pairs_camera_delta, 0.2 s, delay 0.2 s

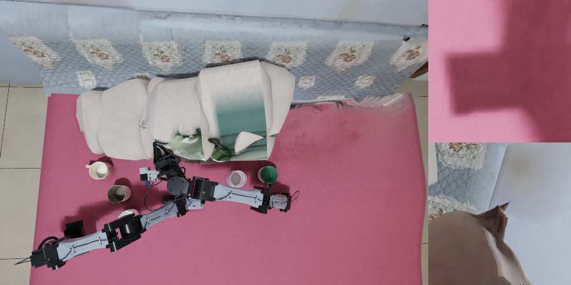R -201 8 835, -52 -84 16, -19 -7 -98, 24. L -582 405 1038, -17 7 98, -22 -98 3, 92. Camera 1220, 9 -15 -98

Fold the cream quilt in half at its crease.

R: position x=-44 y=+3 z=+66 rotation rx=-1.1 ry=-1.4 rz=+0.2 grip=-24 | L: position x=+0 y=+0 z=+0 rotation rx=+0.0 ry=-0.1 rz=+0.0 grip=+1
